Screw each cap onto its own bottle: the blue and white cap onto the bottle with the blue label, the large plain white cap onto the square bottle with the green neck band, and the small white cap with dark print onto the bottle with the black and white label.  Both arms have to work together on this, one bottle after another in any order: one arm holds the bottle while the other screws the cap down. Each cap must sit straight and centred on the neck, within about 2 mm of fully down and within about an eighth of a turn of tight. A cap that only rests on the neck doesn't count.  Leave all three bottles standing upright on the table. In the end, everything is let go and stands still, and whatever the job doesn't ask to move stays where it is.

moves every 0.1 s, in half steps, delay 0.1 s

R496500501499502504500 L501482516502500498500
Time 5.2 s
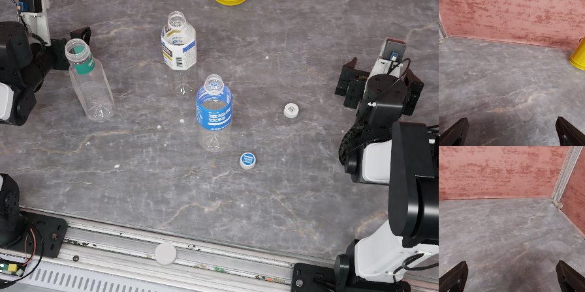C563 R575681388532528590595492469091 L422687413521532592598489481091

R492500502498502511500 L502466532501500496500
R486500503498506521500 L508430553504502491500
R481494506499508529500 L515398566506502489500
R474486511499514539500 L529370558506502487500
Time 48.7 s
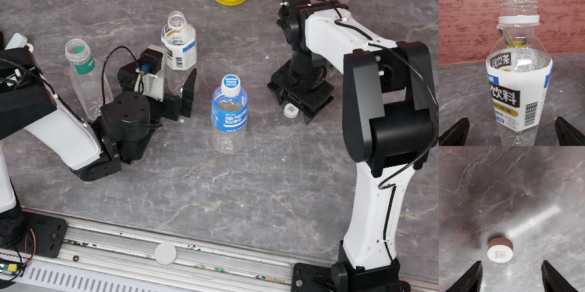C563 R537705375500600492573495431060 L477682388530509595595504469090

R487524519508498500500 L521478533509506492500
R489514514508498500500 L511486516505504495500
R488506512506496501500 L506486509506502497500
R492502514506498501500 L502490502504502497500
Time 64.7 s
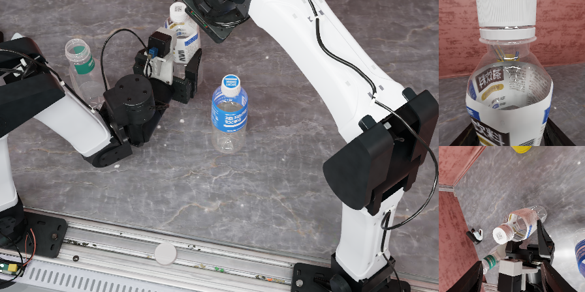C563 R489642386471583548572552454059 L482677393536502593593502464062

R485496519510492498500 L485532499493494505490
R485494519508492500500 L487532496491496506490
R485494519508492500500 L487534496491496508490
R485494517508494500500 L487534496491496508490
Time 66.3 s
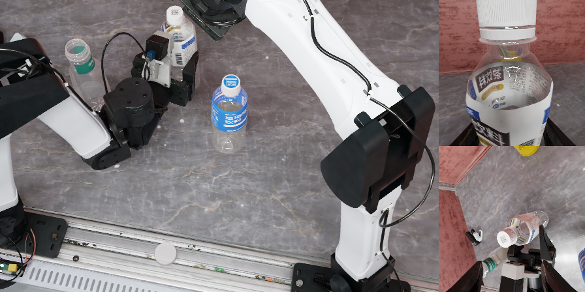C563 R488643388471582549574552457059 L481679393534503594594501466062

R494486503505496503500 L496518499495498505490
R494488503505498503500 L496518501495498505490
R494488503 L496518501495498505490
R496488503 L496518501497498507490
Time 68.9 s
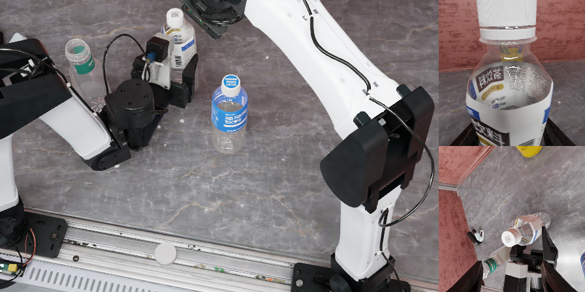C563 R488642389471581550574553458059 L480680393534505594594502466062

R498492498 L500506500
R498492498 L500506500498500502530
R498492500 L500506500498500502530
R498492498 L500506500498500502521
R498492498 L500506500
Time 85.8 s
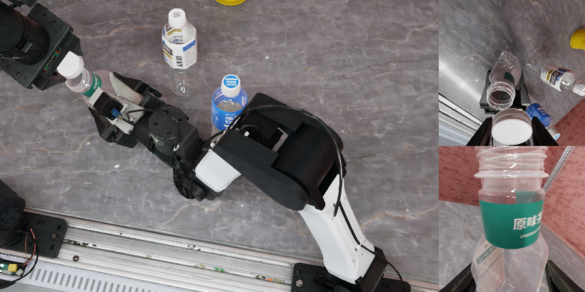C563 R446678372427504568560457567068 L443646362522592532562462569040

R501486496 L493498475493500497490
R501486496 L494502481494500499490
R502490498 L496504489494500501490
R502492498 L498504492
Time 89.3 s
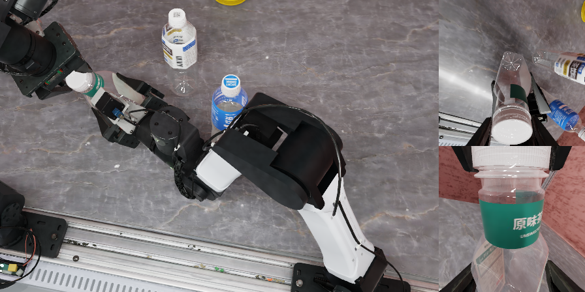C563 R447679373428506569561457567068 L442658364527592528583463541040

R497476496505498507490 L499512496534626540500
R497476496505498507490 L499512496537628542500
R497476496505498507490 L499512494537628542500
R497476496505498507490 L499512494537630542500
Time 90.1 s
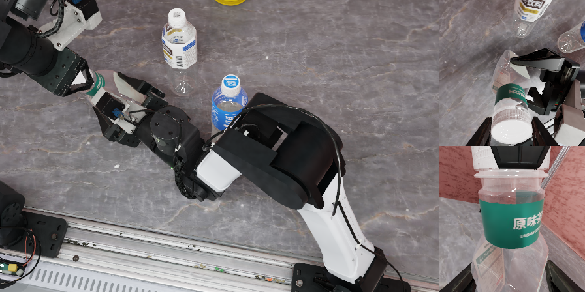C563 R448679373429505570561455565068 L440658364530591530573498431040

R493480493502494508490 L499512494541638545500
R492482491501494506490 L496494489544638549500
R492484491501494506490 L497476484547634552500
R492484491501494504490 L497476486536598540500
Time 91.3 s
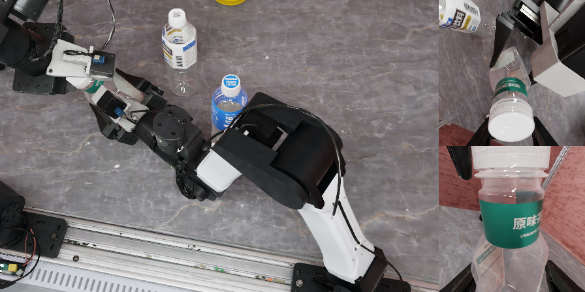C563 R447675372428500569562457565068 L437656365526590534486538409040

R498506498 L506496491498508500500
R498506498 L506496491498508500500
R498506498 L506496491498508500500
R498506498 L506496491498508498500
R498506498 L506496491498508498500
R498504498 L506496491498508498500
R498504500 L507496493511550514500
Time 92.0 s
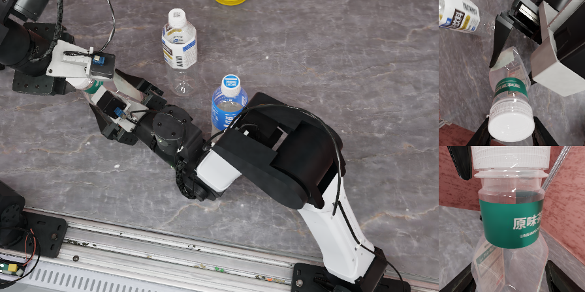C563 R447675372427500569562457566068 L437656365526591533485538409040

R500504500 L507496493522594528500
R500504500 L506496491533630543500
R500504500 L508496488538650548500
R502502502 L511496486525618534531
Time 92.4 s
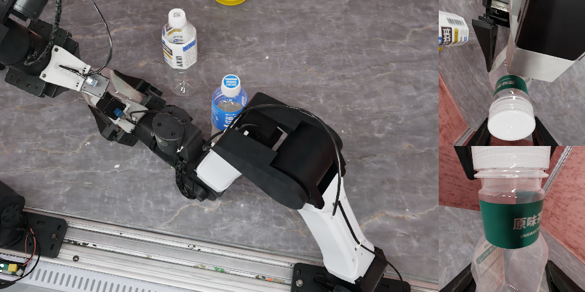C563 R447676372426500567561457567068 L436656367524591535449542425040

R503502506 L515498481512580518531
R505500505 L513496483503544507516
R505498505 L510496488500526502500
R505496505 L508496490500516500500
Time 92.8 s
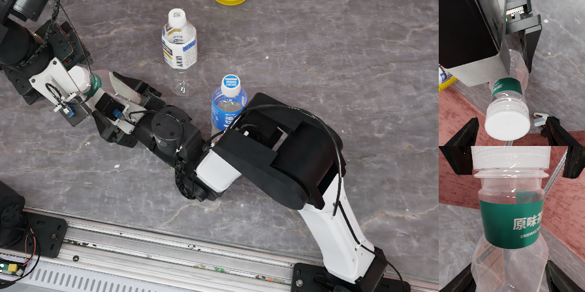C563 R446677371426502567560457567068 L437656366527591532421539453070

R505496505 L508496490498512498500
R505496505 L503482485498508498500
R505496505 L499466482498506498500
R505496505 L493446475498506498500
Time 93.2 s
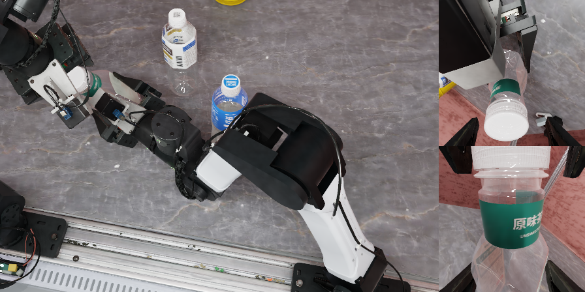C563 R446677371426502567560457568068 L437655366527591531419539455070

R505496505 L488432472499506496500
R505498505 L483428467496506499500
R503500504 L480430461494506501500
R492486512497504507490 L487444466495504497500
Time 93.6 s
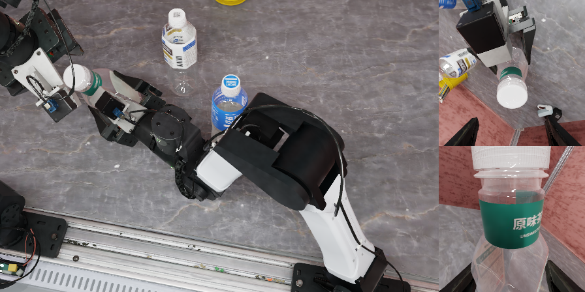C563 R447676372426502568561457567068 L436644364529590534420542458070

R484470521494508513490 L495466472495502495500
R465462539480514532490 L497480486497496493500
R453464552466518545490 L500478498500488488500
R457520551453520544490 L505480505499486486500
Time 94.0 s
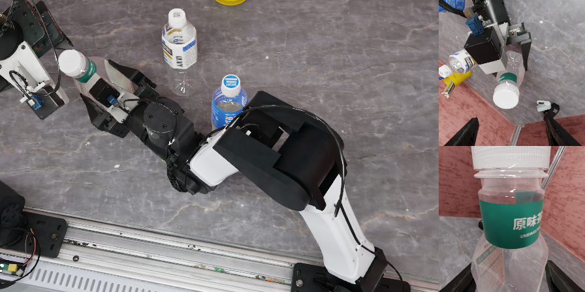C563 R443669375429496570567466566068 L435638361529589534420543457070

R468592547445520531490 L509486506499486486500
R486644533449516510490 L513488506497490486500
R496650521459512500490 L513490506498492488500
R500608512475508499490 L513490504498494490500
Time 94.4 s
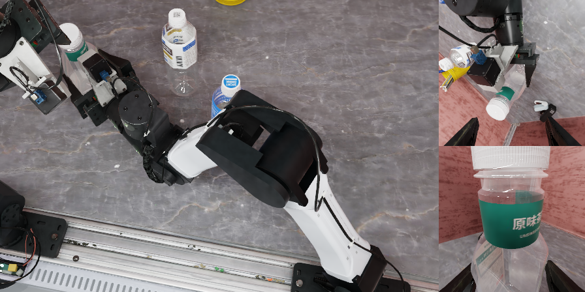C563 R438673382436499577577492564068 L434637362530589535425545452070

R499570506486504501490 L513492504498496490500
R497538505494502501490 L511492504500498492500
R496520503 L511492504500498492500
R496518503 L511492502501500494500
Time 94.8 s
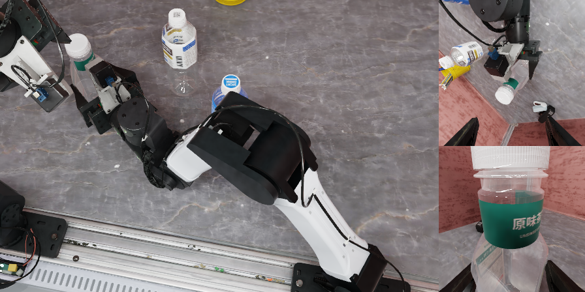C563 R439680382437504578578497563068 L434637362531588536426546450070

R498522502 L511492502499500494500
R498522502 L511492502
R498522502 L511492502
R498522502 L511492502
R498522502 L511492502
R498522500 L511492502
R498520500 L511492502
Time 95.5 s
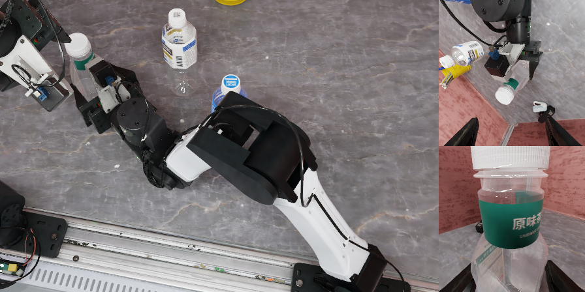C563 R438681383438504578578497562068 L435637362531588536427546450070

R498514500 L511492502
R498506500 L508494500
R498506498 L506494501
R500506498 L504496499
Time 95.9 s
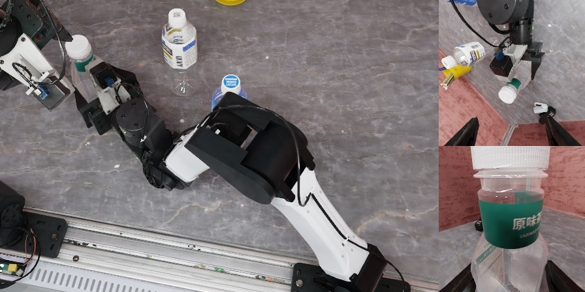C563 R438682383438505578578497562068 L435637362532588535427547450070

R500508498 L504496501
R500506498
R500506498
R500508498
R500508498
R500508498
R500506498
R500506498
R500506498
R500506498500500500523
R500506498500500500523
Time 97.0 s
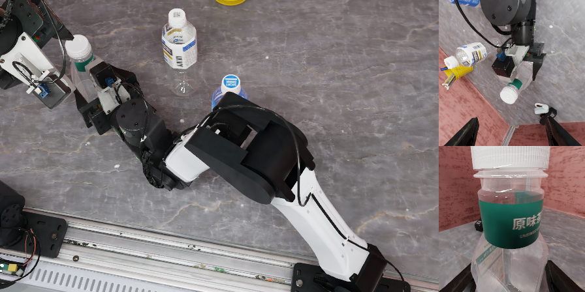C563 R438682383438505578578497562070 L436636362533588536428547450070

R500506498500500500519
R500508498
R500510498
R500510498
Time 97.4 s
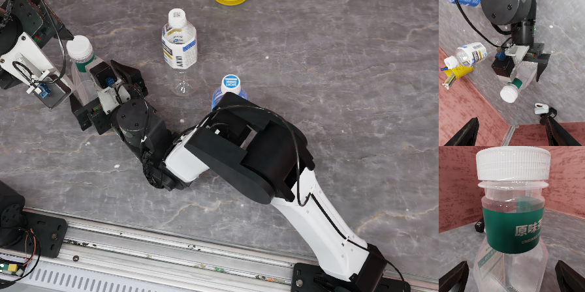C563 R438682383438504578578497562090 L436636362533588536428548450070

R506504491
R513496483498500498500
R525488469495500497500
R535478461495500495500
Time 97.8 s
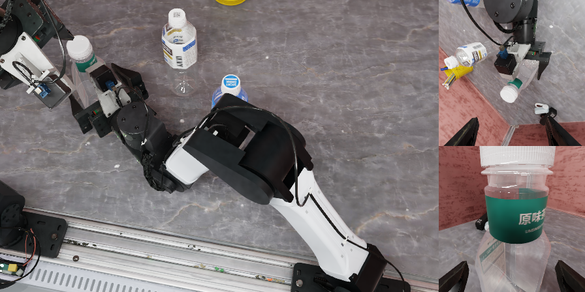C563 R439684381438506578578497562090 L436636362533587536428548450070

R540452454495500497500
R542434453496500501500
R541440458496502499500
R539458460493502497500
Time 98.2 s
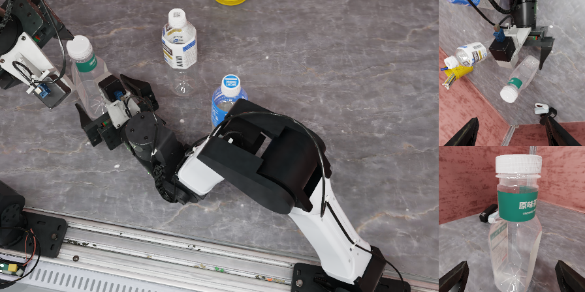C563 R444681374438510578578497563090 L436636362533587536428548450070

R533476469493502495500
R530488476493502493500
R522490486495502495500
R517492493
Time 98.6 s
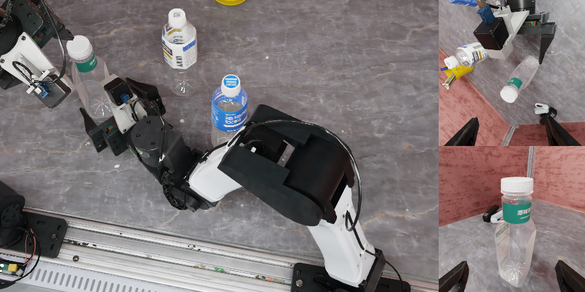C563 R448677369438512577578498563090 L436636362533587536428548450070

R513490495
R511490496
R511488496
R511488496
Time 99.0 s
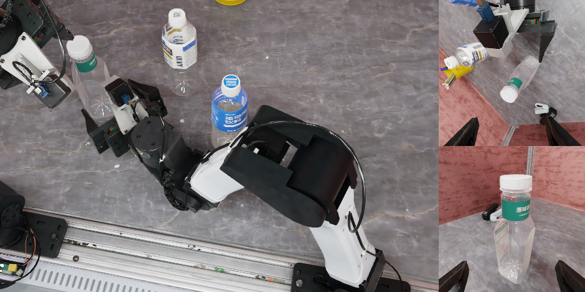C563 R448677369438513578578497562090 L436636362533588536428548450070

R511486496
R511486496
R511486496
R511486496
R511486496
R507486497
R504492499
hold
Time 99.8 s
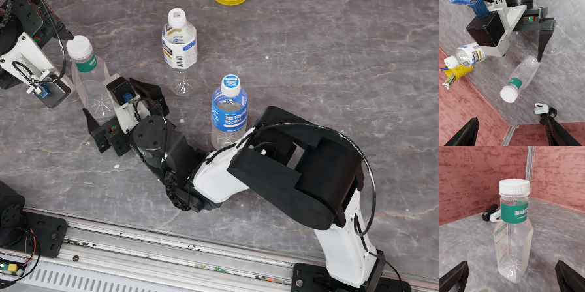C563 R449675369438513578578497562090 L436636362533588536428548450070

R502506500
R502504500
R502504500
hold
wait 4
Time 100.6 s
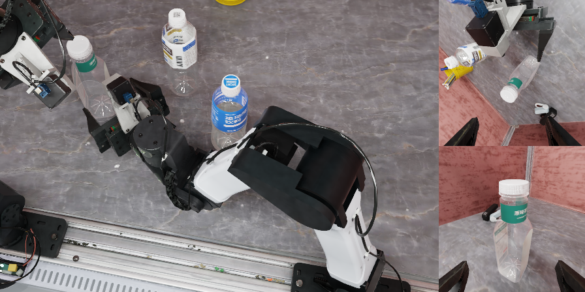C563 R449676368439513578578497562090 L436636362533587536428548450070

hold
hold
hold
hold
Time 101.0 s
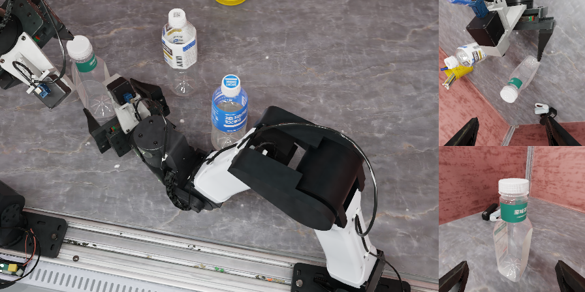C563 R450676368439514578578497562090 L436636362533587536428548450070

hold
hold
hold
hold
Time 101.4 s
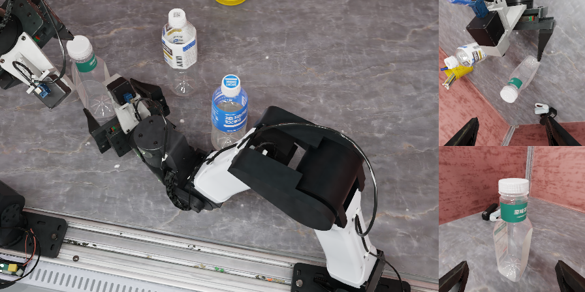C563 R450676368439514578578497562090 L436636362533587536428548450070

done
